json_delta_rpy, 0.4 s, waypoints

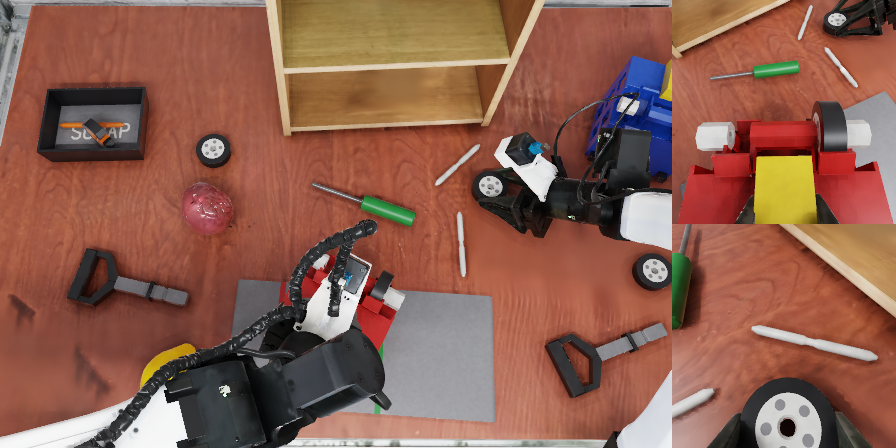R 414 -216 22, 41 72 -56, 86 -51 -3, 52. L 195 19 160, 66 -31 -69, -47 -88 -5, 30. Camera 22 22 855, 37 0 -93, 0 -100 0

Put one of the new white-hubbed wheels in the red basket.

{"right": {"position": {"x": -55.1, "y": 16.9, "z": 57.3}, "rotation": {"roll": 0.9, "pitch": 10.6, "yaw": -4.8}, "grip": 0.12}, "left": {"position": {"x": 6.8, "y": -2.7, "z": 28.6}, "rotation": {"roll": -4.5, "pitch": -3.4, "yaw": -14.7}, "grip": 0.00}}
